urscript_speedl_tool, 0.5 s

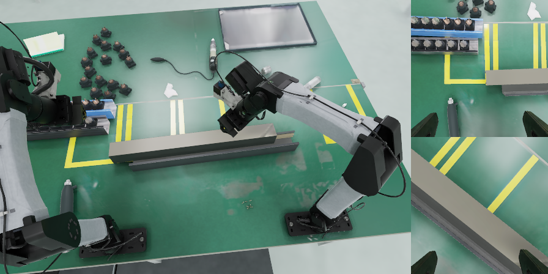R 76 662 439, -29 92 26, 68 1 73, 88. L -370 524 366, -6 88 46, 99 1 11, 92. Camera 837, -1 87 50, 100 2 0

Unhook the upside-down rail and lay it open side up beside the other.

speedl(in_tool([0.042, -0.055, 0.089, 0.27, -0.04, -0.52]), a=5) # right
rq_move(13) # right
speedl(in_tool([0.000, 0.000, 0.000, 0.00, 0.00, 0.00]), a=5) # left
rq_move(0) # left
